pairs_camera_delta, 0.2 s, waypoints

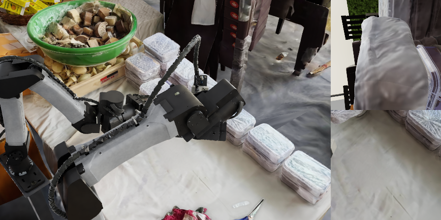R 78 36 839, 7 4 100, 99 7 -7, 93. L -49 -25 1144, 71 -35 62, -15 78 61, 39. Camera 917, 0 -73 -68

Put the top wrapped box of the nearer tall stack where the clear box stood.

R: position x=+0 y=+0 z=+0 grip=+1 | L: position x=+8 y=+12 z=-26 rotation rx=-1.3 ry=-1.8 rz=-3.2 grip=-7
